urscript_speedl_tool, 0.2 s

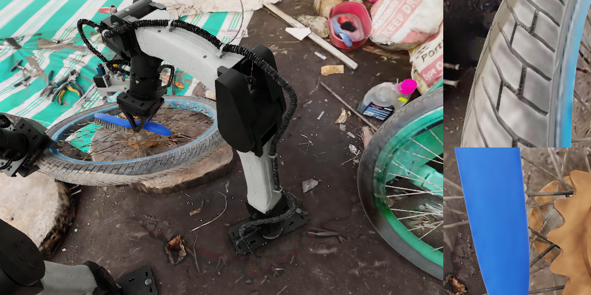R -194 494 385, -28 93 -22, 32 30 90, 31. L -395 513 315, 11 92 39, 60 -37 71, 47. Camera 694, -1 84 54, 100 1 0

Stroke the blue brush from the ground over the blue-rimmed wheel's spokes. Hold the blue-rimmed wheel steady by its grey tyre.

speedl(in_tool([0.001, 0.000, -0.003, 0.00, 0.00, 0.00]), a=5) # right
rq_move(169) # right
speedl(in_tool([0.000, 0.000, 0.000, 0.00, 0.00, 0.00]), a=5) # left
rq_move(143) # left
